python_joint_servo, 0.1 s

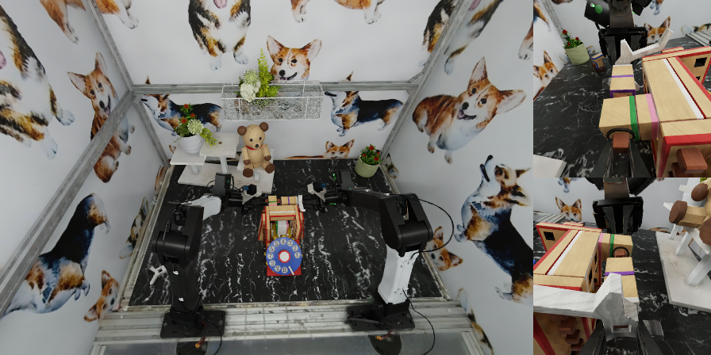R joints 9 114 68 -6 -72 -58, 389 -79 133, 4 97 -25, 99 0 14, 26. L joints -11 111 65 2 69 53, 386 66 142, 7 -96 -27, -98 -2 -19, 13. Camera -130 71 884, 65 -2 -76, -3 -100 0
right.servo_j([0.151, 1.987, 1.195, -0.104, -1.258, -1.017])
right.gripper.move(0.026)
left.servo_j([-0.198, 1.939, 1.138, 0.030, 1.197, 0.931])
left.gripper.move(0.013)

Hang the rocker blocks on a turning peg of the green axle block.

right.servo_j([0.155, 1.947, 1.169, -0.070, -1.234, -0.994])
right.gripper.move(0.000)
left.gripper.move(0.000)
